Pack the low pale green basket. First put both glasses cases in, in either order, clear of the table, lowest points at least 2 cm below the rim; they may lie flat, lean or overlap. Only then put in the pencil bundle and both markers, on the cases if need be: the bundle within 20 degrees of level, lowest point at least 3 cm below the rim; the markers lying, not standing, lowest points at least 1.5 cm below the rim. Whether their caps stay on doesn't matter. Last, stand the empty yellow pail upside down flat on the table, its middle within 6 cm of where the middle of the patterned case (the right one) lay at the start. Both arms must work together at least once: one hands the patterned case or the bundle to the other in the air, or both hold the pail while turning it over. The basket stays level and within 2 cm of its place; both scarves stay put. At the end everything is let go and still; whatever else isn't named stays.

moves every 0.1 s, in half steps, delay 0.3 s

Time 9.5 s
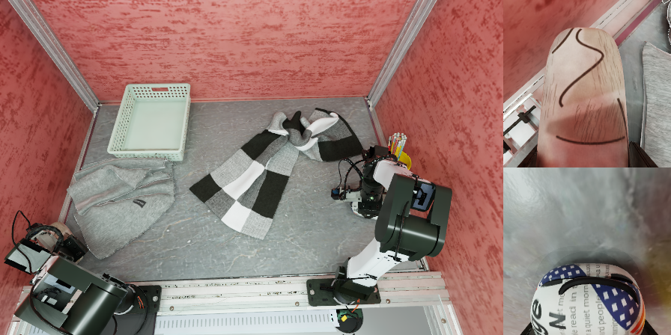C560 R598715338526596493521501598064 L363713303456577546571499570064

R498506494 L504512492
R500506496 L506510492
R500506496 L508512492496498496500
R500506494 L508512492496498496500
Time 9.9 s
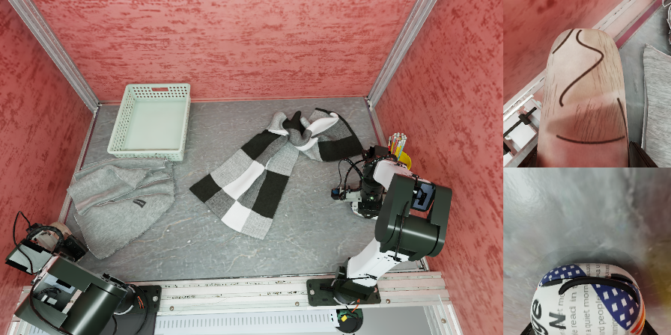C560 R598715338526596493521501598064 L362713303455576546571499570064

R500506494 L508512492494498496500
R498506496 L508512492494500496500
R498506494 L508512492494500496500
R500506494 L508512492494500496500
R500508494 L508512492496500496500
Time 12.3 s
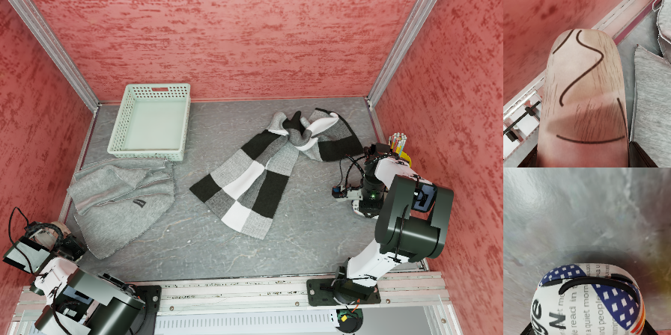C560 R598710339525597492525502597064 L365707304456577546572501569064

R399462509499580516500 L537416646508542494500
R399468509497584514500 L543412648512538497500
R399466511497586512500 L547410650514536499500
R397464511500586510500 L555416653514534499500
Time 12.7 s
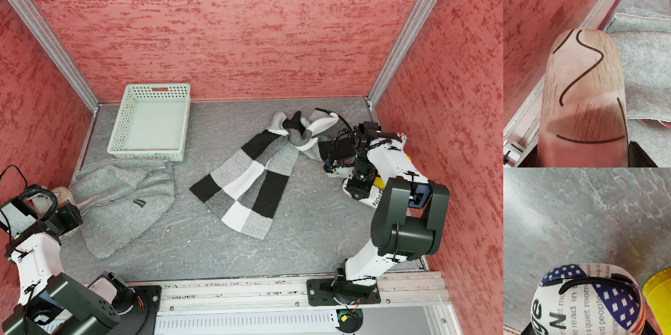C560 R585699348519598495549495587064 L368692324470577556587497550064

R395464511500586508500 L559422651514534499500
R395468509498586508500 L561432649512530499500
R395470511496586508500 L561438647510526498500
R393474509496586508500 L559450649510524498500
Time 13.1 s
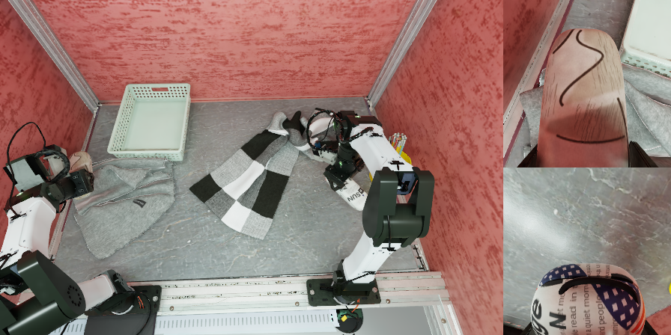C560 R568694353511599490580497560064 L379681352488576564596494526064

R391476509496586508500 L557458649508520500500
R388478507494586508500 L547476646506516502500
R386478507494586508500 L539488646506512504500
R384480504492586508500 L523506641504508506500
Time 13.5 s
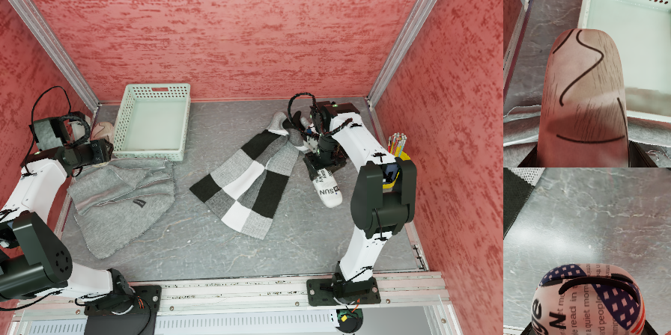C560 R554691356505599488595499532064 L388677373498575566599492512064

R382482500490586508500 L509522639502504508500
R380484496488586507500 L502536632502500508500
R380486494488584507500 L502548626502500510500
R384488490486580507500 L505558612502500510500
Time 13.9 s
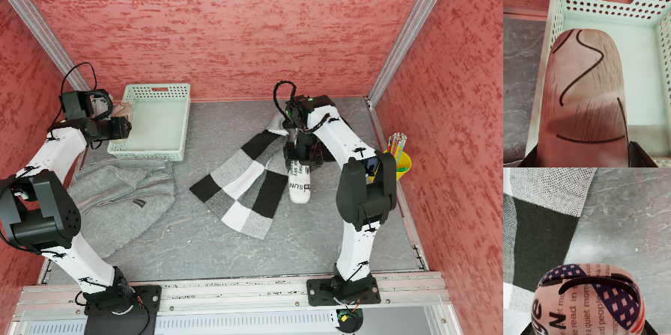C560 R537689359497599487600502495064 L395681396502576565600493504064

R390488489486576507500 L507562604502500508500
R403488485484568507500 L506562586504500506500
R413490484484562505500 L503558572506500506500
R425490482484554505500 L499546556508500504500
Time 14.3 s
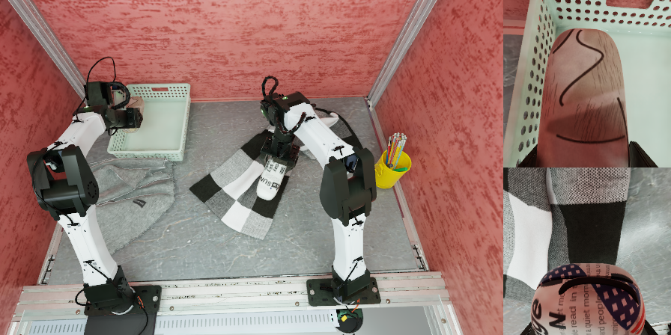C560 R519689360489598486592504460064 L396695415500578563600497503064

R435490483486546503500 L499532554512500505500
R447490483488536503500 L500512550514500505500
R457488486490530504500 L500504544514500503500
R471490489492520504500 L502500532512500503500
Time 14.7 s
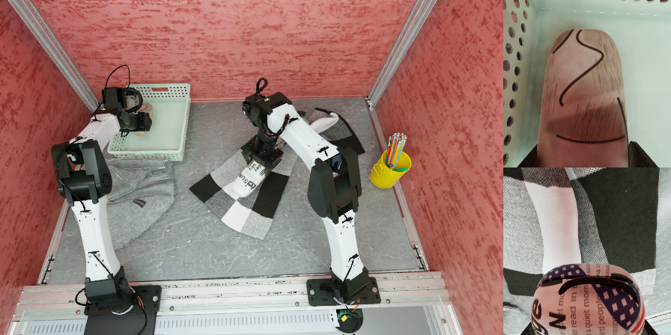C560 R506689358484597485578503437064 L396710422500581559600498503064

R480490491494514504500 L503496524508500502500
R486490491496508504500 L503496518506500502500
R488492493496504504500 L503496518
R488492493 L503496518
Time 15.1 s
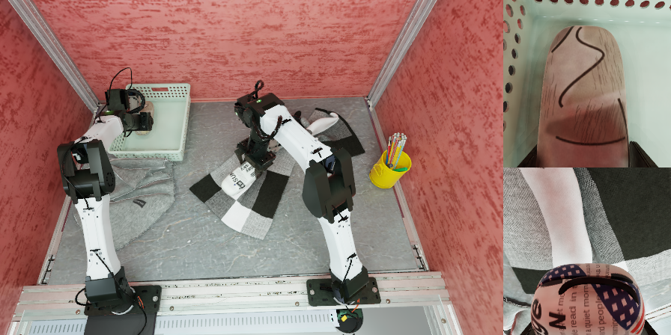C560 R501689357481597484569501427064 L396713426499578562600499503064

R488492493 L503496518
R488492493 L503496518
R488492493 L503494518506500500500
R490492494 L503496514
R492494494 L502496508
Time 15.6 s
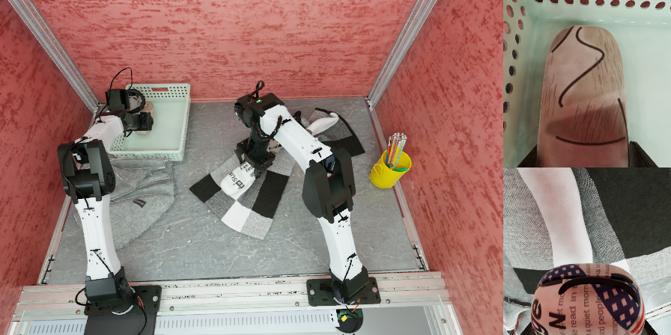C560 R501689357481597483568501426064 L396713426498578562600500503064

R494496496 L502496506
R498498498 L502496506
L502496506
L502496506
